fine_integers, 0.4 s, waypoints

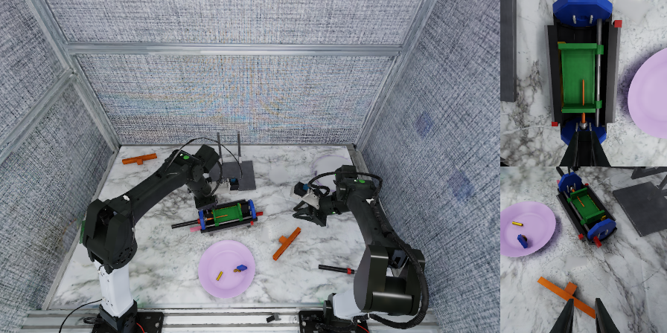R 288 -210 170, 19 73 -66, 97 -25 0, 22. L 336 67 137, 5 -24 -97, -97 -23 0, 11. Camera -126 -51 887, 65 -1 -76, -1 -100 1
28799,-21040,17044,-19563,-15141,-8893,2231,33586,6742,13741,23302,-18412,2903,1127

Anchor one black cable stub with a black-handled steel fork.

28794,-21040,17026,-19556,-15148,-8873,2184,33595,6630,12129,23053,-18232,3306,0
